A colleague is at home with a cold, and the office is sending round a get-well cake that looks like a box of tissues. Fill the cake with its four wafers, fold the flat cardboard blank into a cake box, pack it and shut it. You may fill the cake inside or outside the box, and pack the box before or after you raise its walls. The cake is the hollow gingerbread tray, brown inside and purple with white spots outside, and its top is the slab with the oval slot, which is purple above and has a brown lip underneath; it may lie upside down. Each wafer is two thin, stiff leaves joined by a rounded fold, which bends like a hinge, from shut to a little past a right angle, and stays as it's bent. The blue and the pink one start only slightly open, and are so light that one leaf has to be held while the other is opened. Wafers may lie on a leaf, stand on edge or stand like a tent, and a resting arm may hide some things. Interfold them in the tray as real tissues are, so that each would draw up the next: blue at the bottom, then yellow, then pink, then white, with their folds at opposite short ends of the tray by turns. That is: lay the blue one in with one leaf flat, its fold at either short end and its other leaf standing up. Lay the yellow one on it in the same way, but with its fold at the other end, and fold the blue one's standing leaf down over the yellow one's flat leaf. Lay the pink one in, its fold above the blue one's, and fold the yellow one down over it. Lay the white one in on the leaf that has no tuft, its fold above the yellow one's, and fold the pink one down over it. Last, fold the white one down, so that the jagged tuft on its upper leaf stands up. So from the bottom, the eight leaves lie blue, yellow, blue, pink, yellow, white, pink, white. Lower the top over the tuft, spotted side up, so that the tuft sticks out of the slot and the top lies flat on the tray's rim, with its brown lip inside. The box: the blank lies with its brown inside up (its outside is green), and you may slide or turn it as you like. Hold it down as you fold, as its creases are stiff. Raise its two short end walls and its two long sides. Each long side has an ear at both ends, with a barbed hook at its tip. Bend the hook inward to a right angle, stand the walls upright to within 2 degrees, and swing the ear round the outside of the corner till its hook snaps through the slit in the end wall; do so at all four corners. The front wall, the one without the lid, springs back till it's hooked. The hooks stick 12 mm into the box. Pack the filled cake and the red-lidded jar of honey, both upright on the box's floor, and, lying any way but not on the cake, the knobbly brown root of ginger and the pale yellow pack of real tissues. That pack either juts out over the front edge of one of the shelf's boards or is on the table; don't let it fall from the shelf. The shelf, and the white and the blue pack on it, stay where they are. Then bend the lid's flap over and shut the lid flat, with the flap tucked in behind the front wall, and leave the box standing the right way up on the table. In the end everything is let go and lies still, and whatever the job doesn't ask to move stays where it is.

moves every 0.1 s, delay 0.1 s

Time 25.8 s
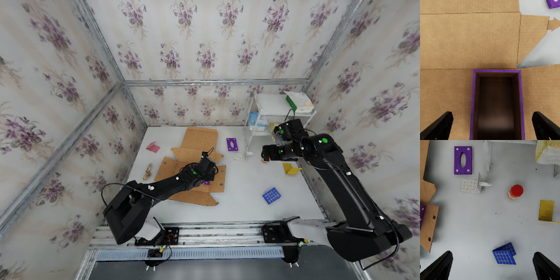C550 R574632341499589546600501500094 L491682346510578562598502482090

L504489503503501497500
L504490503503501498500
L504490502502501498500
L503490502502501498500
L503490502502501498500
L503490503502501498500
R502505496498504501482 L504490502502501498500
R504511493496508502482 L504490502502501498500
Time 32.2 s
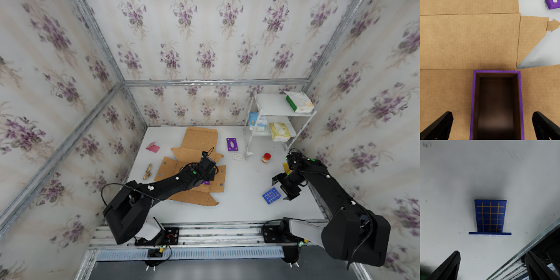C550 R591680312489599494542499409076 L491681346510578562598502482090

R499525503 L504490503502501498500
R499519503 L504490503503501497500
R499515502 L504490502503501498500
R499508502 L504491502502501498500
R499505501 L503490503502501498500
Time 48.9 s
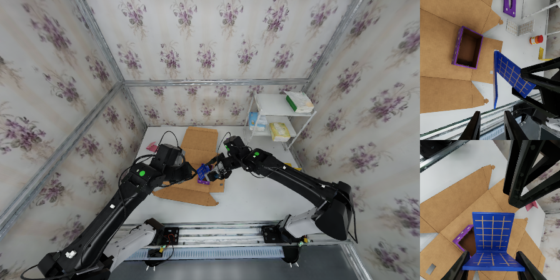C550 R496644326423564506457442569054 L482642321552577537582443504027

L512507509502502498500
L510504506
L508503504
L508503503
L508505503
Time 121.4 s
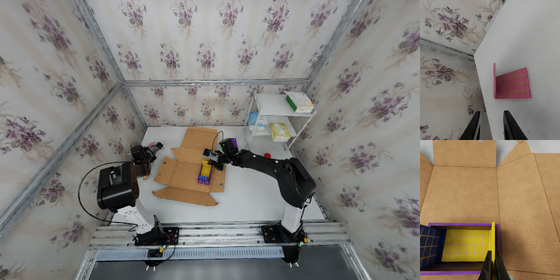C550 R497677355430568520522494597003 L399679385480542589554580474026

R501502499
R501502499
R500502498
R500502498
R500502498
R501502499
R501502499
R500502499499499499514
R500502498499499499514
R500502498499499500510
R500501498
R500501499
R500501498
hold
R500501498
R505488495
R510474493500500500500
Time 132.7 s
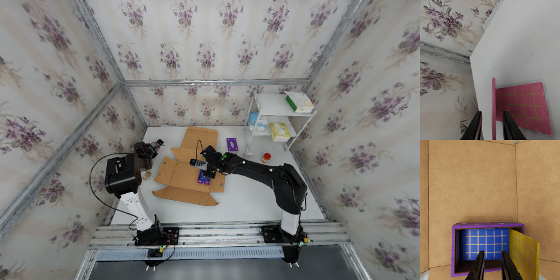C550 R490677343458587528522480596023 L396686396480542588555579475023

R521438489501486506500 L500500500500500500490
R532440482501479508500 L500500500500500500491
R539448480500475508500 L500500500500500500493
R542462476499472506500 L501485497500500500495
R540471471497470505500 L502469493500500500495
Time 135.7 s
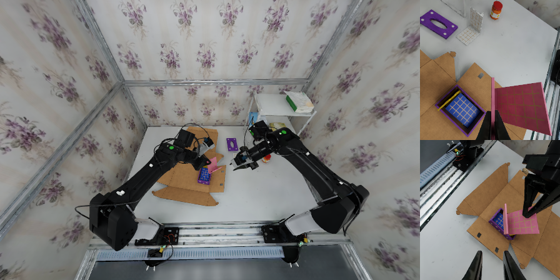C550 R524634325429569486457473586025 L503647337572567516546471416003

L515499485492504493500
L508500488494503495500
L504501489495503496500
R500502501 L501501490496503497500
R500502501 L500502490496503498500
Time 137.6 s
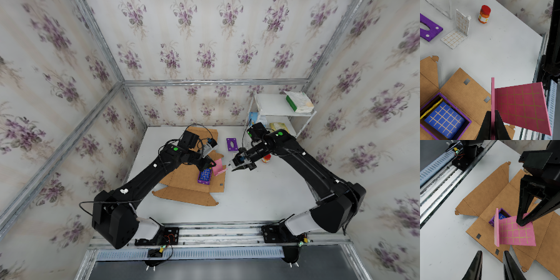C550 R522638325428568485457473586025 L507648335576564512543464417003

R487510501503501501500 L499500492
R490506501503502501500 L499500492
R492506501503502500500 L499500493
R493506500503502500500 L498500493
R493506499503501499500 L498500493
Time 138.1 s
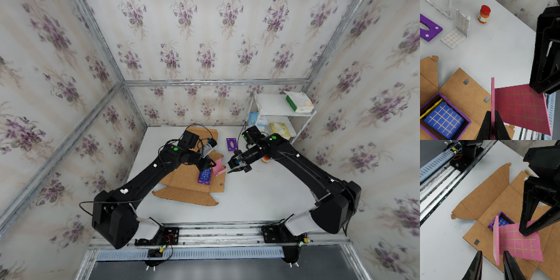C550 R518641325428567485457472586025 L507648335576564512543464417003

R494506499502502499500 L499499492
R495505500502502499500 L499499493
R495507500502502499500 L498500493
R497506500502502499500 L498500493
R498505500502502498500 L498499493
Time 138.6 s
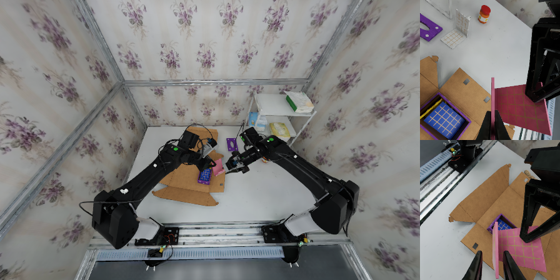C550 R516643325427567485457472586025 L507648335576564512543464417003

R499503501503502498500 L499500493
R499503500503502498500 L499500492
R500503500503501499500 L498500493
R500502500502501499500 L498500493
R501502500 L498500493
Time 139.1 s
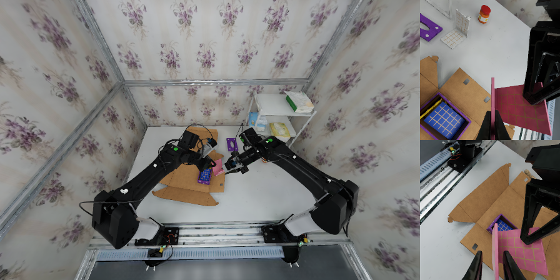C550 R515643325427567485457472586025 L507648335576564512543464417003

R500502500 L498500493
R500502500 L499500493
R500502500 L499499493
R501502500 L499498494
R500502500 L499497494
R501502500 L499497495
R501502500 L499497495
R501502500 L499497495
R501502500 L499497495
R501502500 L499497495
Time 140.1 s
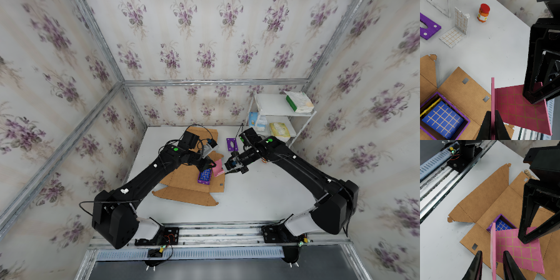C550 R515643325427567485457472586025 L507648334576564511543463417003

L498497495
L499498496
R500498499 L499499497
R500498499 L499501498
L499501498
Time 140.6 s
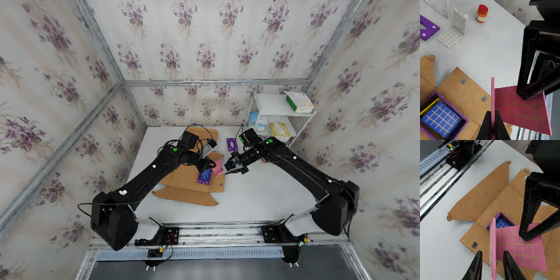C550 R516644325428568487457471586025 L507647333576564510542463417003

L499501499
hold
hold
R499500499500500500490 L499500499500500500490
R498500498500500500490
R499500498500500500485
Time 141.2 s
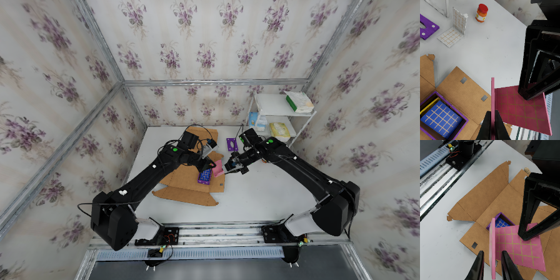C550 R516644325428568487457471586018 L507647333576564510542462417003

R499500499500500500487
R500500500500500500491
hold
R501500500504500502500 L499501501496501498498
R502501498508500504500 L498502503492501496498
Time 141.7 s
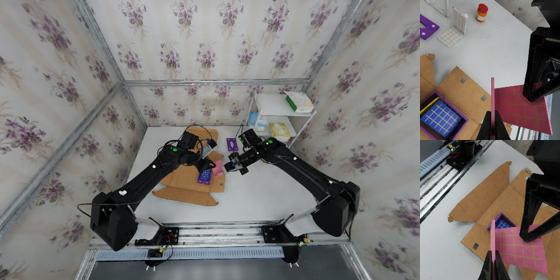C550 R515644324428568487457471586003 L507647333576564510542463417003

R503502497512500506498 L499503503488501494498
R503503498514500506498 L499504505486502493498
R502503500514500507498 L499504507486502492498
R502502501515500507498 L499504508486502492498
R502503501515500507498 L498503508485502492498
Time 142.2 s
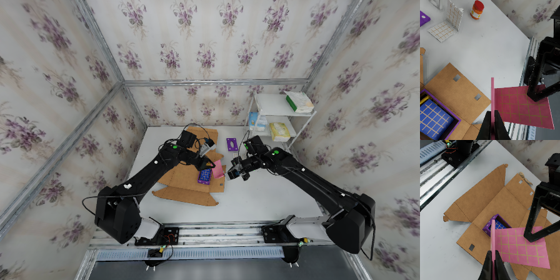C550 R517646321423563496460457581003 L506649333581559501539448424003

R502502501516500507498 L498502508486502492498
R501502502516500507498 L498502508486501492498
R501503502515500507498 L498503507486501492498
R501503503514500506498 L498502507487501493498
R500502504513500505498 L499501507489501493498
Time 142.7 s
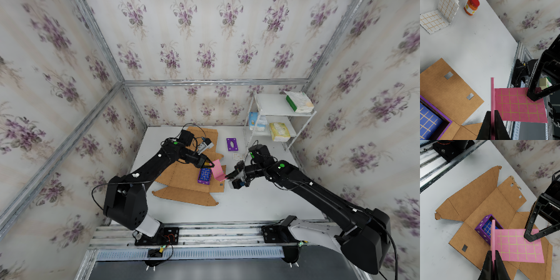C550 R518648318417556506464440572003 L505651335586551491533432434003

R500500505511500504498 L499500506492501495498
R499500506509500503498 L500499505494501496498
R499500506507500502498 L500499505495501497498
R499500506506501501498 L501499504496501497498
R499499506505501500498 L501499504496501497498
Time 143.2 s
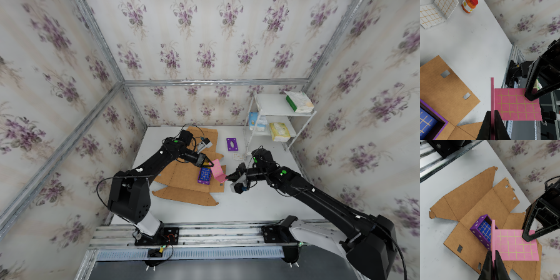C550 R518648318415551510467433567003 L504651336587547487531426440003

R500499506505501500498 L501499503497501497498
R500499506504500500498 L501499503497501497498
R499499506504500500498 L501499503497501498498
R499500506504500500498 L501499503497501498498
R500500506504500500498 L502499503497501498498
R500500506504501500498 L502499504497501498498
R500500506504501500498 L502499504497501498498
R500500506504501500498 L502499503497501498498
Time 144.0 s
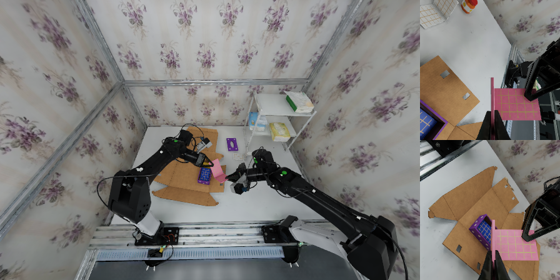C550 R518648318415551510467432566003 L504651336588546487530426440003

R499500506503500500498 L501500503497501498498
R499500506503500500498 L501500503497501498498
R499500506 L501499503497501498498
R499500506 L502500503498501498498
R499500506503500500505 L502500503498501498524
R499500505 L502500503498501498524
R499499504 L501500503497501498517
R499499502 L501502503
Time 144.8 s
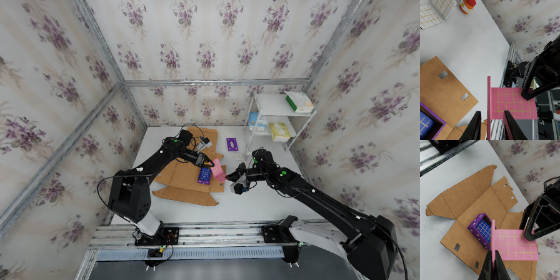C550 R518648318415551512467431564003 L505651336588545486529425440026

R499499501 L501502504
R499499501 L501503505
L500503505
L500503505
L487497507
L474491509499499501500
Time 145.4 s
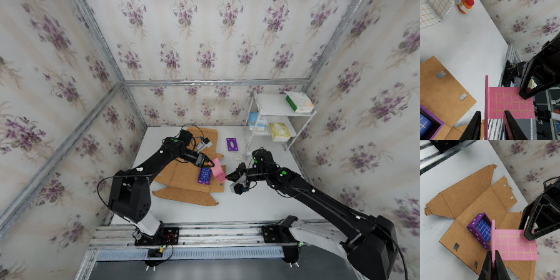C550 R518648319415551512467430563003 L504650335589544485528424441026

L476491509
L471494501500498504500
R499498500 L468497492500497508500
R499498500 L465495490502495510500
R499498499 L458495488506491514500
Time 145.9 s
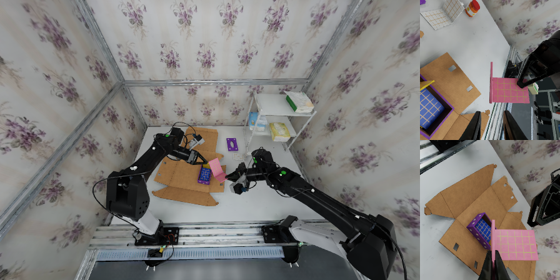C550 R518649319415551512467430564003 L493646337588547491533426441026

R499498499 L456499483507489517500
R499498499 L467506485504491515500
R500495495496503500500 L465513487502490518500
R501491490492505499500 L462517490501487520500
R503487487486510497500 L453519490502483522500
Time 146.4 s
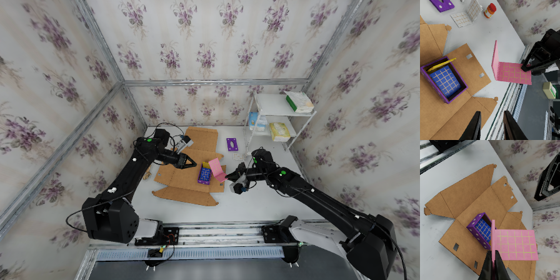C550 R518649319415551512467431565003 L481643332581558506549438439026

R503482483481513495500 L450517489502481523500
R502479486479516494500 L450516491502480523500
R502482488477517493500 L450518492500479523500
R501487492476519491500 L449519494498478522500
R499490495475519489500 L448519494497478522500
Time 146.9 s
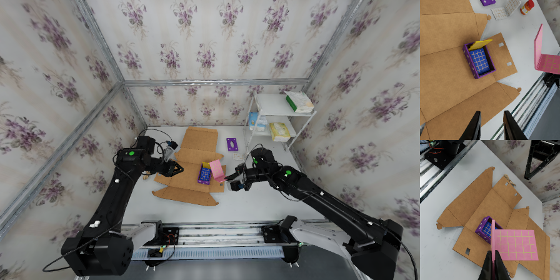C550 R516640314419558512475448581003 L463647327560575529576459450026

R494494500475520488500 L447517495497477521500
R492497503475520487500 L447516494497477521500
R489500506476520486500 L446513493497476521500
R487500508477520485500 L446511493496476521500
R482504510478521485500 L448510493495477519500
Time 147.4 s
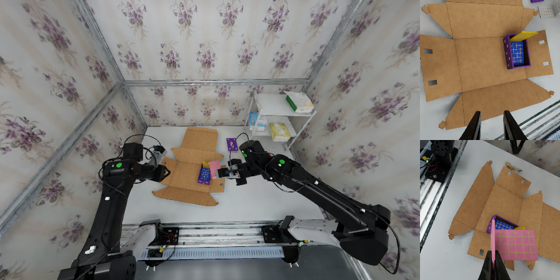C550 R510637316429569510486471595003 L447649326535583542592476469026

R480508511479521484500 L451509493495478518500
R477514512481520483500 L457508493495480516500
R475519514482520483500 L462506494495483514500
R485516509486516486500 L471504495496487510500
R487520507488515486500 L475504496496489508500
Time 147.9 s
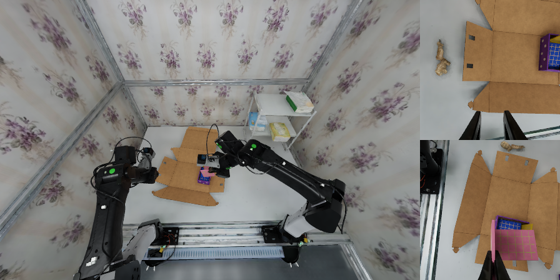C550 R496640324443582507503494600003 L433650324511588546599492490026

R486522506489515486500 L478503497496490507500
R484519506491513488500 L481502497496491507500
R486528507492511488500 L484502497497492506500
R492530507493510489500 L486501498497493505500
R495523506495508491500 L487501498498494504500
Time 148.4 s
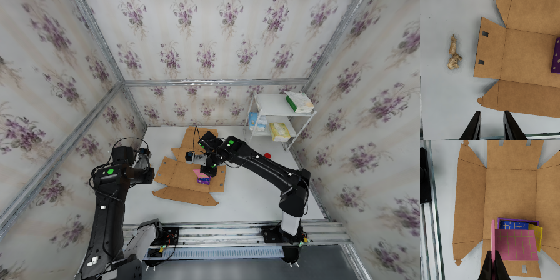C550 R487651328455589504517504598003 L429651323504589545600497497026

R498521505497506494500 L489501499498495504500
R501518505498504496500 L490501499498495504500
R502516505499503497500 L491501499498496503500
R502516505499502497500 L491501499498496503500
R502515506499502497500 L492501499498496503500
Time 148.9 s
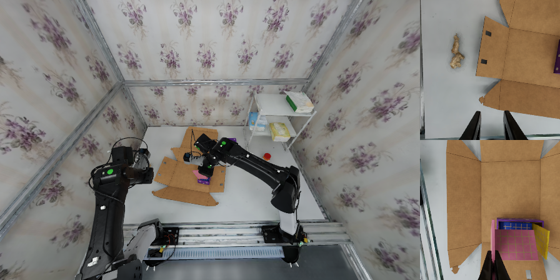C550 R486656330458591503520506598003 L428651323503589545600498498026

R502515507499502497500 L492501499498496503500
R503515508499502497500 L492501499498496503500
R504515509499502497500 L492501499498496503500
R505514508499501497500 L492501499498496503500
R504513507499501497500 L493501499498497502500
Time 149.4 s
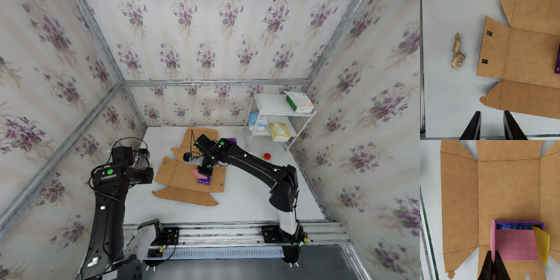C550 R486659332459591503521506598003 L427651323501589545600499499026

R504513507 L495501500498498502500
R504512505 L496500500
R504510504 L497500501
R504508502 L498500502
R504508501 L498500502
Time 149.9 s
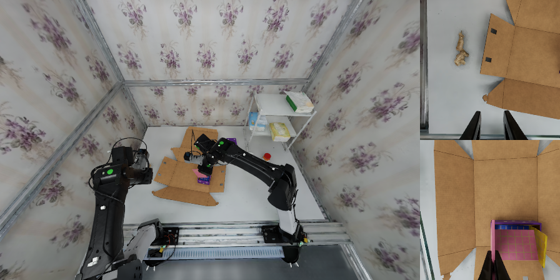C550 R486660334459591504522506597003 L426651322499590544600501501026

R504508501 L498499502
R504508501 L499499502
R504508501 L499499502
R504507501 L499499502
R504506500 L499499502
R503504499 L499499502
R503502499 L499499502
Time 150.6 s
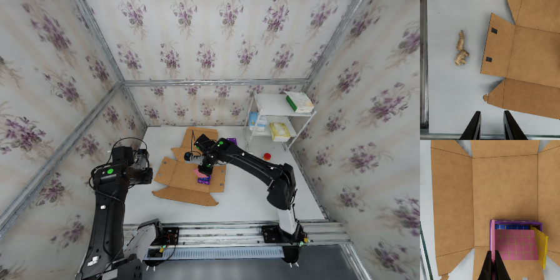C550 R486662334460592503522506597003 L426651322499590543600501501026

R502501499 L499498501
R502501499 L499498501
R502501499 L499498501
R502501499 L500498501
R502501499 L500498501
R502501499 L499498501
R502501499 L499498501
R502501499 L500498501
R502501499 L500498501
L500498501
R501502501501500500500 L500498501
R501504503502501500500 L500498501
R500504504
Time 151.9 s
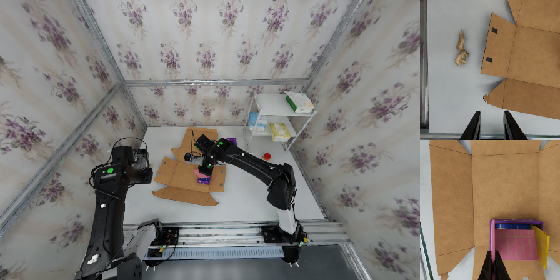C550 R487664334461592502522507597003 L426651322498590543600501501026

R497500507504501502500
R496496507504501503500
R497496505503501503500
R497495504503501503500
R498494504502501503500
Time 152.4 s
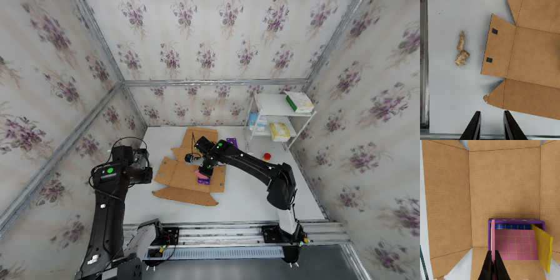C550 R487665334462592504522505597003 L426651322498590543600501501026

R498492503502501503500
R498491503502501503500
R498491503502501503500
R497491503502501503500
R497491503502501503500
R498491502502501503500
R498491502502501502500
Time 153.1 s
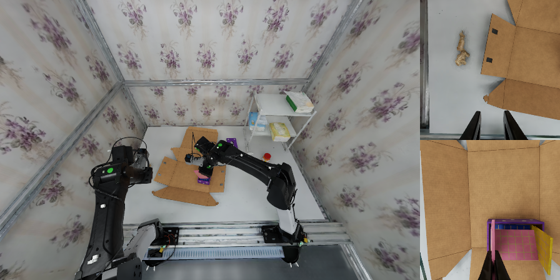C550 R487666335461592504522505597003 L426651322498590543600501501026

R499492502
R499491502
R499494502
R498497501
R498500502
R499501501
R498501502502500503500
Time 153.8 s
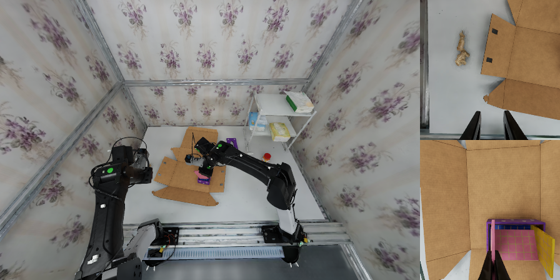C550 R487668335462592504523505597003 L426651322498590543600501501026

R497500502502500503500
R496497503502500503500
R494494504502500503500
R493492505504500506500
R492492506505500508500
